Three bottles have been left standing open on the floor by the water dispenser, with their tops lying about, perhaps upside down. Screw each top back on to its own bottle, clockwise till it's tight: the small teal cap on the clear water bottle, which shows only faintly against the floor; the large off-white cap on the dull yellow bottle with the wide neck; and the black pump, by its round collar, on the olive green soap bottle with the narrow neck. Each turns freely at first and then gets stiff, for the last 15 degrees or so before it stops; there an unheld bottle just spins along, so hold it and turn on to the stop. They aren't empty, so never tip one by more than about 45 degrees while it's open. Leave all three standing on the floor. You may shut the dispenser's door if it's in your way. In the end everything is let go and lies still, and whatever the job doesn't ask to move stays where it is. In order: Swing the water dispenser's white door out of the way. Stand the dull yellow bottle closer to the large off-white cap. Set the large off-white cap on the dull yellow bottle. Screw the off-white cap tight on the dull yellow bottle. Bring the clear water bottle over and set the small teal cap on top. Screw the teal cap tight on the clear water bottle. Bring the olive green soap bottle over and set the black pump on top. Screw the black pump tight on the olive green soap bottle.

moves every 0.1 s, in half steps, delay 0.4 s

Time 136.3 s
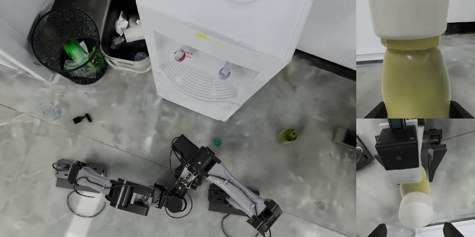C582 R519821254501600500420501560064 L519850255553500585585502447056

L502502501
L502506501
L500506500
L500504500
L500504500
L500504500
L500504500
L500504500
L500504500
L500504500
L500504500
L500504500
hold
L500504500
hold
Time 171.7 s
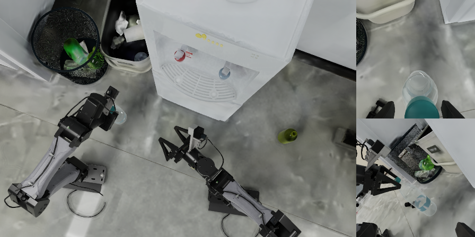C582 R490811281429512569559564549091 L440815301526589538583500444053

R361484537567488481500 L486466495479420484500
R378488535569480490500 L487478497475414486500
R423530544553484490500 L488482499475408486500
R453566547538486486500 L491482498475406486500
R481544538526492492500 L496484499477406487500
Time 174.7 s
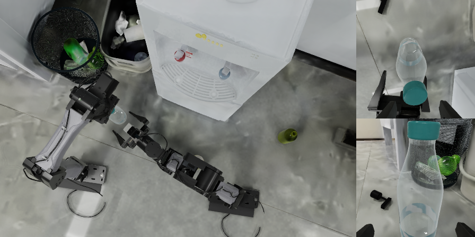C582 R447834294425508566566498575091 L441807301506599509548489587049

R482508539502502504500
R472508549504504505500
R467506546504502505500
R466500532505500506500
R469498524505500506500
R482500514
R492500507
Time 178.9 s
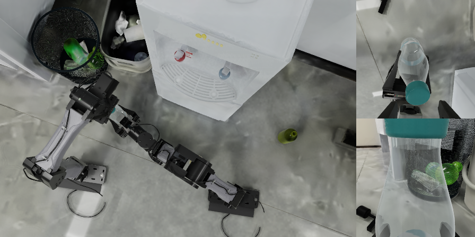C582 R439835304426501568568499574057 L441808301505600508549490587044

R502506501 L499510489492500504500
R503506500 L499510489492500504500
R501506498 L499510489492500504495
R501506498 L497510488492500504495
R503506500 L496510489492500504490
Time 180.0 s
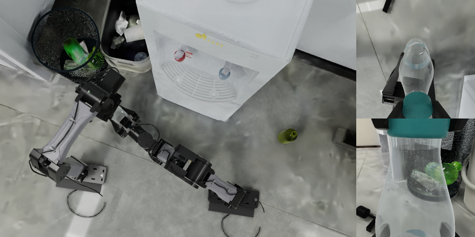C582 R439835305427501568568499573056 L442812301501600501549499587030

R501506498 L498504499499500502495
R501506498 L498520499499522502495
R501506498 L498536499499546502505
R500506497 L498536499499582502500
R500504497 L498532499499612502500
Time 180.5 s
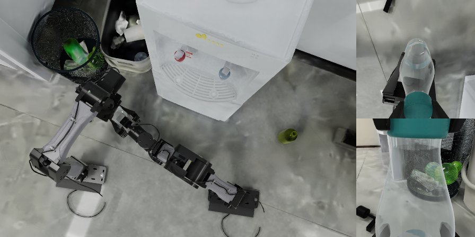C582 R439835305427501568568499573056 L442812301501600501549499587029

R500504497 L499532502496630505500
L500532503496642505500
L500530503496644505500
R500504500 L500530500496646505500
R500504500 L500526500496646505500
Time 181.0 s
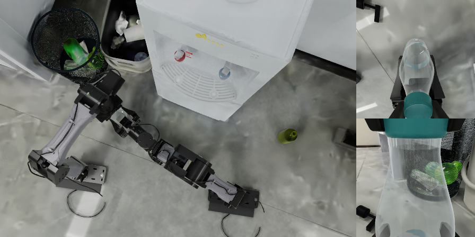C582 R439835305427501568568499573056 L441813301502600502580497560029

L500524500498646503500
L500524500496648505500
L500524500496648505500
L498524499495650504500
L498524496494652505500
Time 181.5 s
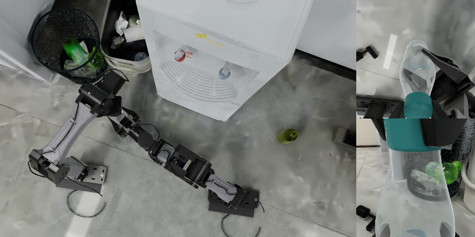C582 R439835304427501568568499573056 L441814301501600502598499482029

L498520499495630504500
L500516503495608504500
L502516501496574502500
L502516501496552502500
L499516502496540502500
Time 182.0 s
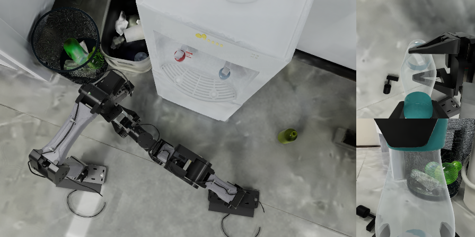C582 R439835304427501568568499573056 L441814301501600502556501417029

L499516502496534502500
L500516500496532502500
L500516500496530502500
L500516500496528502500
L500516500496528502500
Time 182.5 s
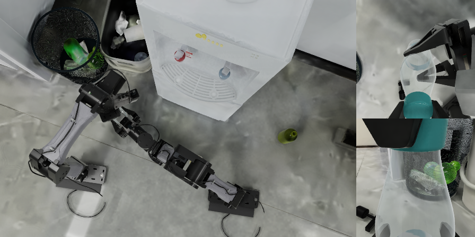C582 R440835305428501569569499572056 L441814302501600501539501408029

L500516500496528502500
L500516500496528502500
L500516500496528502500
L500516500496528502500
L500516500496526502500
R498496499500496500536 L500508500496526502523
R498492499500498500536 L500500500496526502523
R502486497500500500531 L499492502500520500514
R506450499507506510500 L500476503506512495500
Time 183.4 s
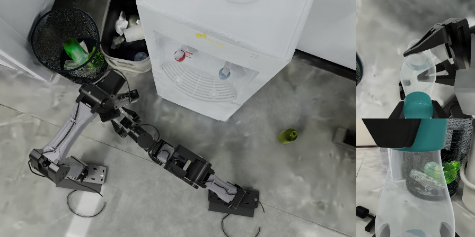C582 R440835305428501569569499572056 L441814302501600501537501407029

R514422495512508517500 L506446502518510483500
R522400491514510521500 L513420503526510472500
R527402488505512516500 L509398492527508452500
R529400489497514510500 L503382480524504433500
R538398494486520505500 L422414493526470449500
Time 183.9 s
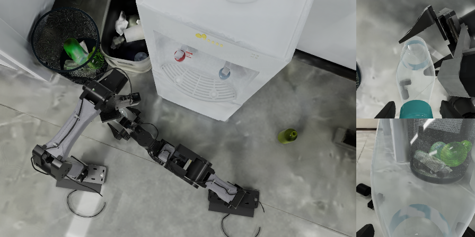C582 R441845302425515565565498576091 L441816301498600496529497404051

R546408495478526499500 L348454514528438474500
R565398497476530495500 L346514520523444513500
R583390501479536491500 L382552523521468539500
R608390500483538492500 L411572527517492543495
R626394501487540490500 L404576537520496536495
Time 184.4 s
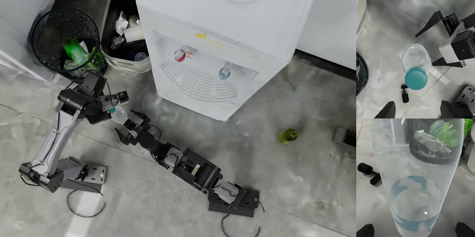C582 R448847297428532562565499576091 L434804300518598508538500408051

R646412501489542489500 L390582539518498536500
R652420499490542487500 L378590537514502541500
R657426489491542488500 L409596536507514540500
R657430482492542491500 L442600536500522536500
R659432473492544494500 L471586525496522525500
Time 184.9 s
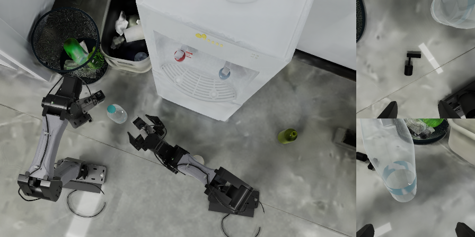C582 R468836291443556560575504566091 L409822298495600503557505418047

R657436469492546494500 L481570511498518516500
R656438461492548497500 L488534516507512508500
R657442457491548498500 L490510523512508504500
R656444451492550501460 L492496530515506504500
R653448449492552501460 L492494527515506504500
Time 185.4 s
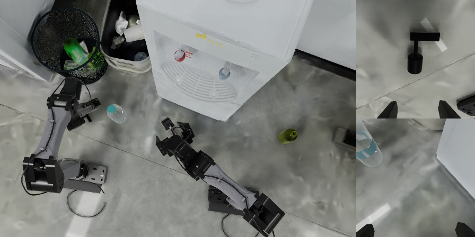C582 R495830284460570558585505553091 L398842295478597491550504414047

R642448450493550502475 L492494524513506503500
R634442457495550504495 L493494522513506503500
R629434483500554503500 L494494518510504503500
R626430506503556500500 L496494512509502502500
R631438530501556496500 L497492508506500502500
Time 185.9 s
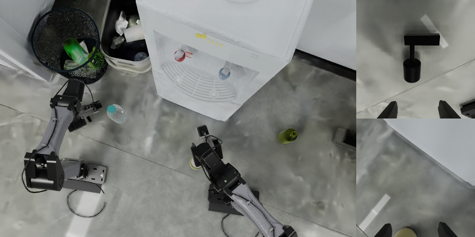C582 R528827271481583553597507524051 L398846296476597492547504412047

R637444548499554492500 L498494503
R642452558496548489500 L500494500
R645454564495542486500
R652452564500536487500
R658448563502532484500
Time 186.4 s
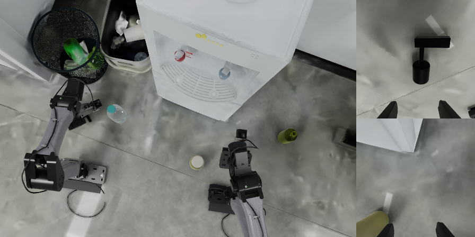C582 R556823267502591541597509477048 L397845298474597496545508411047

R665454558503528482500
R669454556506524479500
R662464549509522479500
R651472546511518476500
R613478536511510476500
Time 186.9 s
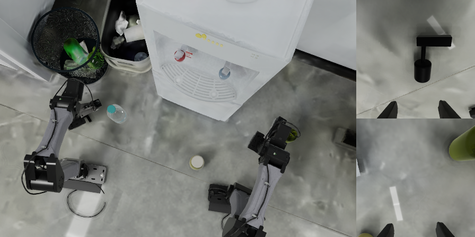C582 R583824274507598520583506445048 L397845298474597497545509411047

R584478532509504475500
R561468532514500473500
R554460534516500469500
R554456534517500468500
R553456536517500468500
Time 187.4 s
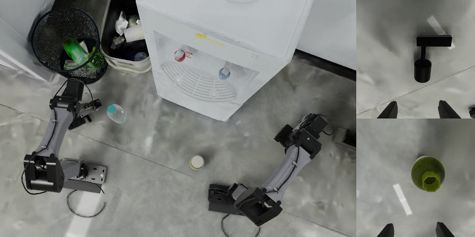C582 R602827275504599512574505433048 L397845298474597497545509411047

R554456534517500468500
R554456534517500468500
R550458531515500471500
R539468522511500476500
R527476514507500480500
R515484507504500488500
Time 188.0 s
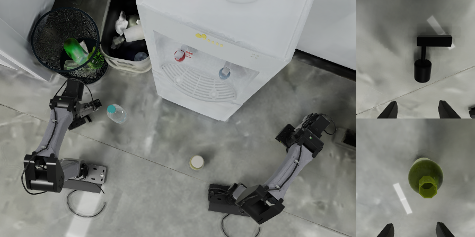C582 R603827276505599513574505433048 L397845298474597497546509412047

R508488503503500492500
R503494502
hold
hold
hold
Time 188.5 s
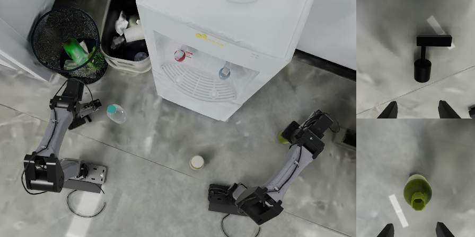C582 R609823279516597518574500433048 L397845298474597497546509412047

hold
R508518509504498498500 L502522514506504499494
R520536520506498495500 L504544528511508499494
R517552518504498498500 L505560524510508497500
R508568509 L504566521507508498500
R498568499494500508500 L503560515503506500500
R495566494491500511500 L503556510500506500500
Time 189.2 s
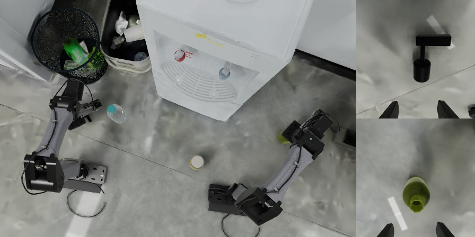C582 R611823281519596521575499433048 L397846298474597497546510412041

R493556492491500511500 L502542507
R492550491491500511500 L502532504498506499500
R492544491491502511500 L502522507
R492542491491502511500 L502518507
R490542490491502511500 L502516507
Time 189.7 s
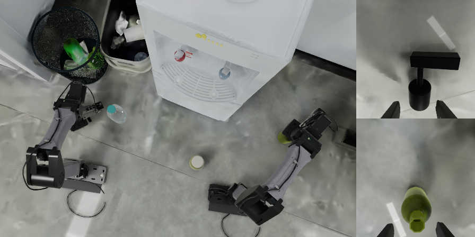C582 R612828283521595522575499434048 L397856297474597497545509411041

R490542490491502511500 L502516507
R492536491491502511500 L504516505
R495520494495502506500 L504516505
R498508496 L502514504
L502508504
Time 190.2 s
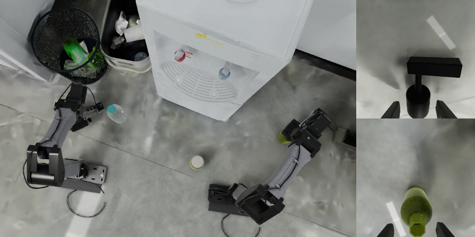C582 R612831282519596520575499434048 L397856297474597497545509411041

L503504502
hold
hold
hold
hold
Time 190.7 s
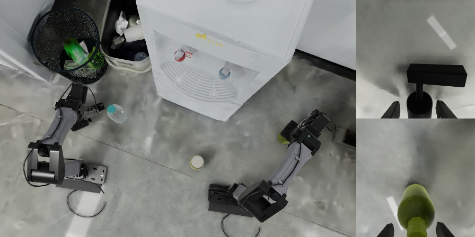C582 R611834281517597518575499434048 L397858298474597497543509410041

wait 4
R500496500502500501460 L498500499500500500460
R499496502502500501460 L498500499500498500460
R499496502502500501471 L498500499500500500477
R499496502500498500482 L498500499500500500477
R499496502500498500482 L498500499500500500477
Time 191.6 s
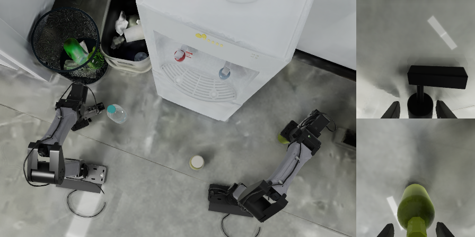C582 R611834281517597518575499434029 L397858298474597498542509410024

R499496502500498500482
R486478492495492504490 L498474483494494501490
R473460479488484509490 L497450468489490501490
R462438471490458507490 L501416476500474500490
R454422467492436501490 L507386498518458496490
R431426455496418499490 L517360518542446492490
R413430443498410499490 L526350522554438486490
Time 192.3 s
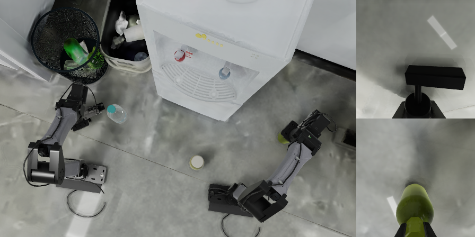C582 R611834280516597517575499434019 L397858297474597496543507410024

R391446439500410500490 L538344516563438478490
R376468438498412503490 L549342515569442472490
R359490440497418508490 L566344513575454462490
R350500445497422510490 L579344513578464454490
R351504451498430509490 L596348513580480445490
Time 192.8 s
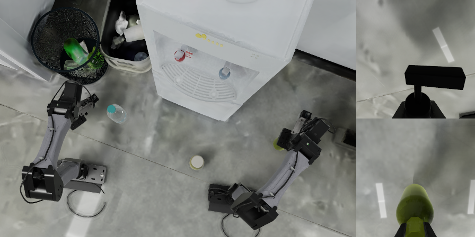C582 R600821273510597520595497469019 L400834300478597514565525428024

R357504453498440509490 L611348517581492441490
R369502467502452504490 L625354518582502439490
R379502480503462500490 L633350527587506436490
R380488511507468498490 L637358525588504434490
R382478538509472495490 L634372522587500436490
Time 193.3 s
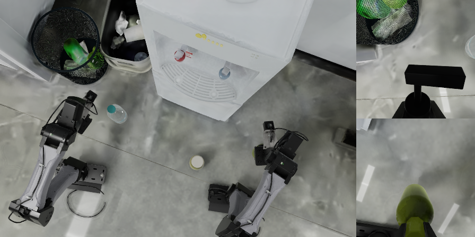C582 R574819264500597523599497516019 L417809299499585553579533448024

R387470562509480495490 L629408506582490439490
R389456586515486497490 L623430494578480438490
R382458598516490499490 L610466468568476438490
R373464597516486502490 L596486450557472435490
R367476584514484505490 L579508430540478432490
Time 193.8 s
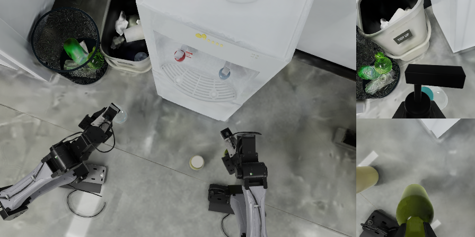C582 R548818262490597523587497548019 L444796297531556577577534445024

R363484576510482507490 L566512414526484427490
R359500568507482508490 L556508404509494419490
R355510560504482508490 L552500396496502414490
R357518542507484510490 L549504394484510419490
R358522527509486512490 L546508394478518427490
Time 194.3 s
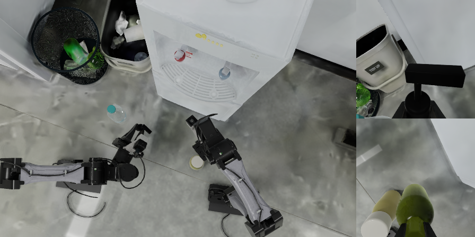C582 R523816275487597519577498563019 L469808283543523587576542451024

R390528502508488509490 L537506410476518439490
R419534488505488506490 L530504422476516449490
R453524492506494505490 L517494448480508460490
R477522497 L510492467485504471490
R488516503 L503486487487498477490
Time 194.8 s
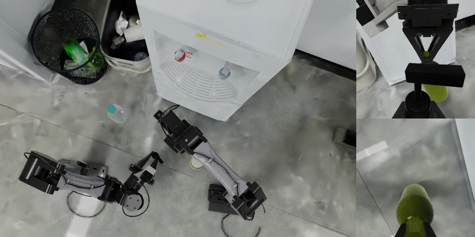C582 R496823279484598514567500575019 L483821257563508577575521437024

R488508509 L497482498490494480490
R488502509 L497482500491494483490
R488504509 L496482502492494484490
R490504507 L496484502494494485490
R490504507 L496484502494494485490
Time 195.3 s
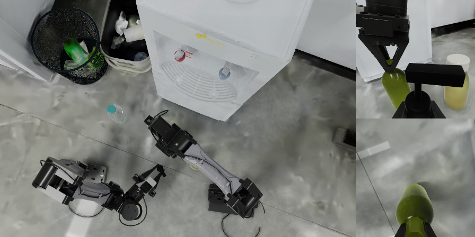C582 R492826277482597514565501576019 L485824249569506572571512431024

R491504505 L496488502494494488490
R495504504 L498492503498496493490
R498506503 L499496502
R500506503
R502504501
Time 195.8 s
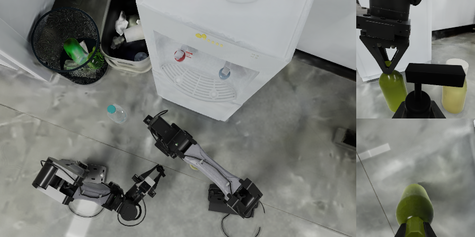C582 R490826278480597516565501576019 L485822249568504573573506432024

hold
hold
hold
hold
hold
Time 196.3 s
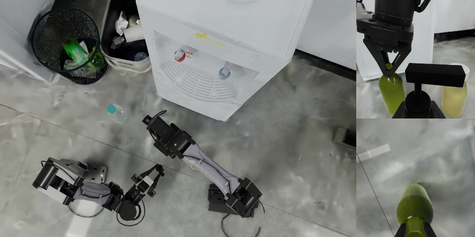C582 R490827278480597516565500576019 L485821250567503574574503433024

R496510505
R491520508502500504490
R492530507
R495532504
R498528503500500500490
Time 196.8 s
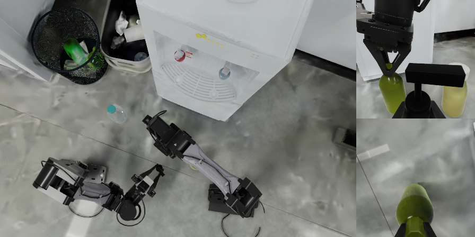C582 R490827278481597516565500576019 L485822250567503574574503433024

R499524502
R499514502
R499508502500500500490
hold
hold
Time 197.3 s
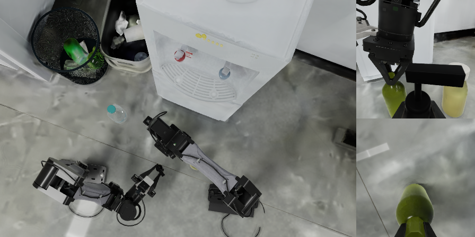C582 R490833278481597516565500576019 L485822250567503574574504433024

hold
R499504502
R499504502500500500530
R499504502500500500530
R500504500500500500524
R504504498
R506506495
R506504495
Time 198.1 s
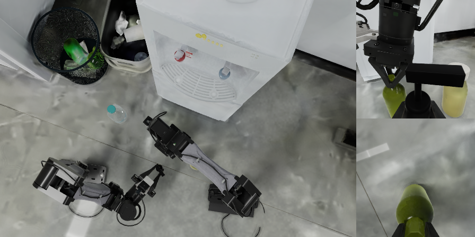C582 R490834278481597516565500576035 L485822250567503574574504433024

R506504495
R505502496
R519496485493500492500
R534488473487500487500
R536458467487500490500
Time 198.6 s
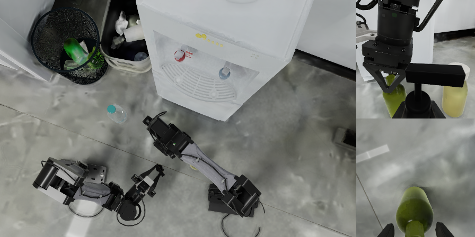C582 R489834278480597517565500576047 L485822250567503574574504433024

R532428464488500493500
R509390475491506518500
R493366477491512544500
R499372482496518568500
R509382492500524586500
R509412482503516595500
R494434475506502600500
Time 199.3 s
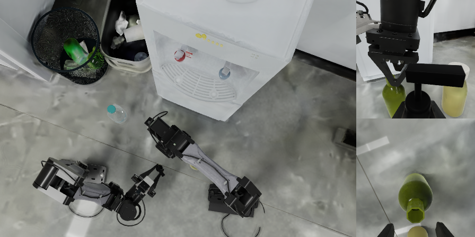C582 R492826275481598511566504575047 L485822250568503574574504432024

R499452469508494602500
R512454471510490601500
R537468475513496591500
R548478477518500582500
R546492483519504560500
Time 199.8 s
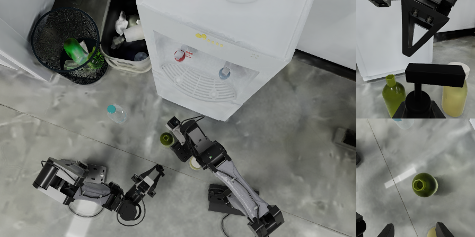C582 R500817271446582516569533565047 L485822250568503574574504432024

R544502489517508543500
R518484493520498530500
R499470494521492521500
R487460497523486515500
R485462496521488511500
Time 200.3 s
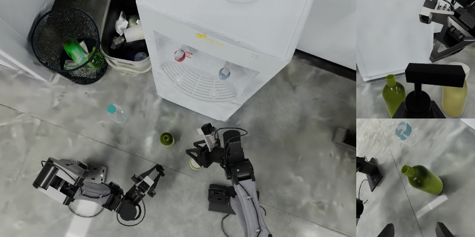C582 R514824268420555526559562552047 L485822250568503574574504432024

R488466496520488510500
R490468497517490511500
R491472495515490509500
R494480498510494507500
R496488499505496504500
